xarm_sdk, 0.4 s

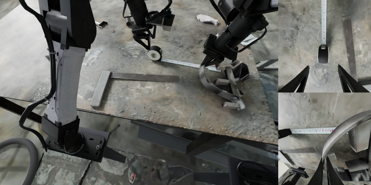R 354 -106 75, 5 29 -96, -24 -93 -29, 6. L 435 112 98, -3 -30 -95, -99 13 -1, 69. Camera -29 21 457, 49 20 -85, 21 -97 -11
right.set_servo_cartesian([353.7, -106.4, 75.3, -163.1, 1.3, -14.0])
right.set_gripper_position(56)
left.set_servo_cartesian([435.0, 111.9, 97.8, -179.6, -17.5, -97.7])
left.set_gripper_position(635)

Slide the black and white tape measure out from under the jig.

right.set_servo_cartesian([353.8, -106.6, 75.1, -163.2, 1.3, -14.2])
right.set_gripper_position(0)
left.set_servo_cartesian([434.8, 104.7, 73.1, -179.6, -17.5, -98.4])
left.set_gripper_position(646)
